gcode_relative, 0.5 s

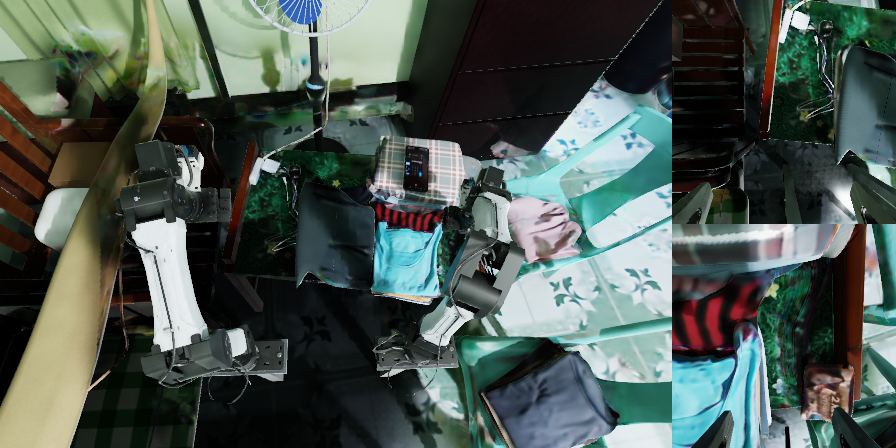R 319 -368 675, 20 -4 -98, -20 -98 0, 69. L 274 264 904, 47 -2 -88, 0 -100 2, 95. Camera -120 2 1573, 46 -2 -89, -3 -100 1

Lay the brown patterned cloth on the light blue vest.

T1 G91 G1 X-61.9 Y-23.2 Z-63.8 A0.3 B0.1 C0.0 S42.5
